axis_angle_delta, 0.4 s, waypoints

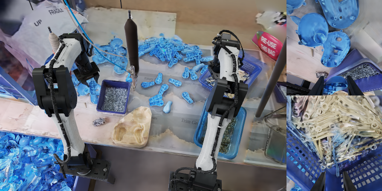R 512 -306 68, 10 -17 -98, -93 -36 -4, 29. L 359 287 111, -11 -7 -99, 65 -76 -2, 38. Camera -78 -44 851, 48 9 -87, 16 -99 -2

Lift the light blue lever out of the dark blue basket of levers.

right position: 0.0 0.0 0.0; rotation: -0.40 -0.71 0.57 0.6; gripper: 2.8
left position: 2.5 1.2 0.5; rotation: -0.21 -0.73 0.65 5.8; gripper: 2.5
